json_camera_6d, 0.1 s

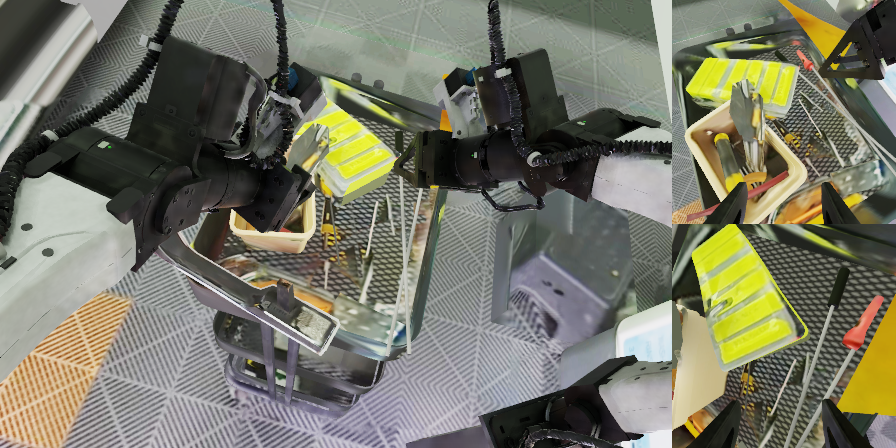R 112 -76 645, -51 -1 86, 86 4 51, 57. L -53 -53 526, 42 -8 90, 75 59 -30, 52. Camera 639, 13 -46 -88
{"right": {"position": [0.112, -0.076, 0.645], "rotation": [0.039, -0.999, 0.011, 0.857, 0.039, 0.514], "gripper": 0.057}, "left": {"position": [-0.053, -0.053, 0.526], "rotation": [0.507, -0.804, -0.311, 0.752, 0.589, -0.296], "gripper": 0.052}}

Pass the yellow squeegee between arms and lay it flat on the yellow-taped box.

{"right": {"position": [0.137, -0.118, 0.628], "rotation": [0.075, -0.986, -0.148, 0.895, 0.001, 0.447], "gripper": 0.069}, "left": {"position": [-0.033, -0.051, 0.543], "rotation": [0.567, -0.722, -0.396, 0.618, 0.691, -0.375], "gripper": 0.052}}
